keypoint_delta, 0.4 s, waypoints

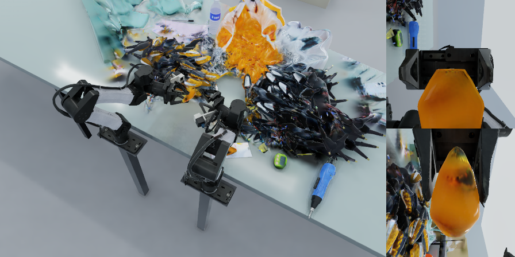R 44 929 729, -75 1 67, 1 -100 2, 83. L -23 924 731, 95 1 -31, 1 -100 1, 44. Camera 1157, 1 85 53, 100 -1 0

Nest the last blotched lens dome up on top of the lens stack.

R496496503500504500500495498 L500500500500506500500494500
